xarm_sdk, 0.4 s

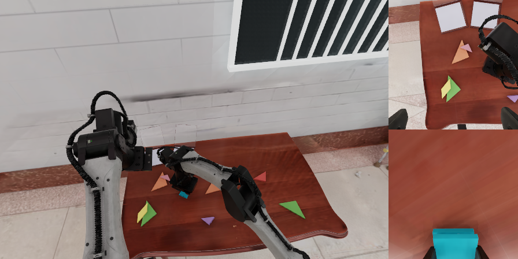R 326 133 21, -1 0 -100, -43 -91 1, 37. L 277 277 308, 46 1 -89, 2 -100 0, 94. Camera -93 75 824, 70 1 -71, -1 -100 -2
right.set_servo_cartesian([325.7, 132.5, 21.3, 179.6, 0.2, -25.2])
right.set_gripper_position(333)
left.set_servo_cartesian([276.8, 276.6, 307.8, 179.9, -27.7, 1.1])
left.set_gripper_position(850)

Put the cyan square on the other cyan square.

right.set_servo_cartesian([325.6, 132.9, 18.7, 179.7, 0.3, -25.2])
right.set_gripper_position(297)
left.set_servo_cartesian([276.8, 276.5, 307.9, 179.9, -27.7, 1.1])
